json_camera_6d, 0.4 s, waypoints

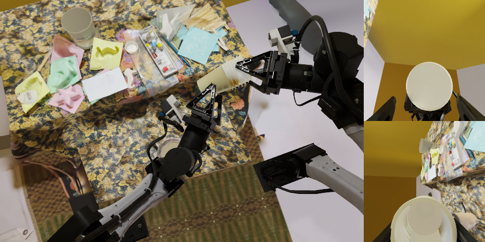R 142 -117 574, -93 -18 33, 30 16 94, 68. L 79 -62 589, 42 -91 2, -31 -16 -94, 80. Camera 848, 0 -26 -97
{"right": {"position": [0.142, -0.117, 0.574], "rotation": [0.225, -0.970, 0.097, 0.301, 0.163, 0.940], "gripper": 0.068}, "left": {"position": [0.079, -0.062, 0.589], "rotation": [-0.854, -0.384, 0.352, -0.313, -0.163, -0.936], "gripper": 0.080}}

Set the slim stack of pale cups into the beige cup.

{"right": {"position": [0.132, -0.109, 0.573], "rotation": [0.205, -0.976, 0.072, 0.348, 0.142, 0.927], "gripper": 0.063}, "left": {"position": [0.044, -0.020, 0.588], "rotation": [-0.881, -0.363, 0.303, -0.259, -0.165, -0.952], "gripper": 0.081}}
